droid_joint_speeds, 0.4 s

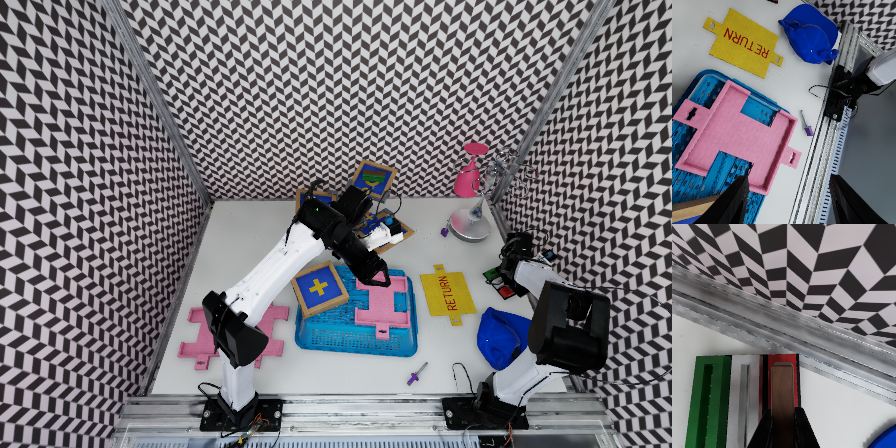R joints -19 97 56 -22 27 42, 336 -499 62, 23 -57 -79, -92 -39 1, 14. L joints -42 108 121 -80 33 14, 246 -38 276, -14 -62 -77, -85 -32 41, 60. Camera -107 58 905, 63 1 -78, -1 -100 -1

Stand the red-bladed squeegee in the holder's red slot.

[0.02, -0.02, -0.03, -0.01, 0.01, 0.03, 1.00, 0.00, 0.00, 0.00, 0.00, 0.00, 0.00, 0.36]
